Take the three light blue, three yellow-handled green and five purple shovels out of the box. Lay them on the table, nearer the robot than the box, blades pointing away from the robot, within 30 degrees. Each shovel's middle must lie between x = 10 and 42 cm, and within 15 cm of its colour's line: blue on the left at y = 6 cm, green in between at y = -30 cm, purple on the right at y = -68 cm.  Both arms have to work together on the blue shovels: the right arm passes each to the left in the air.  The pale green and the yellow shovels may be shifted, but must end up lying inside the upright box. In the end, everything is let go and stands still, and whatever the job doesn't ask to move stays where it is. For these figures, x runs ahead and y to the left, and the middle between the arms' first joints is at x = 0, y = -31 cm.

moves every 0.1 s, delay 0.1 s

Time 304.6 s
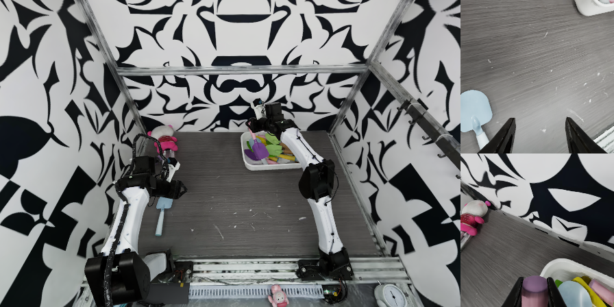C552 R521674433444553564582523553025 L449683344540583540591471470055

R499500495
R499497495
R499496496
R499496496
R499495496
R499495496
R499495496
R499495496
R499495496
R499495496
R499495496
R506495478499496492490
R514495459498494484490
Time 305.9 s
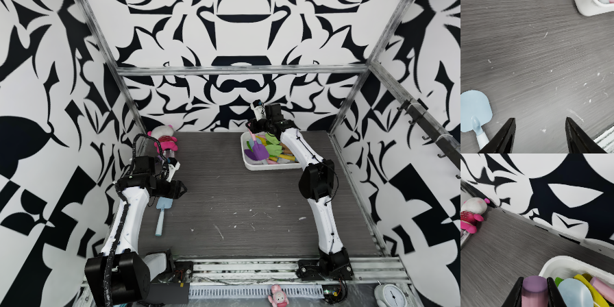C552 R522676432444555562582523552025 L449683344540583540591471470055

R524497439497489475490
R529490430499485471490
R531490425499479468490
R534501421496475465490
R536515418492471463490
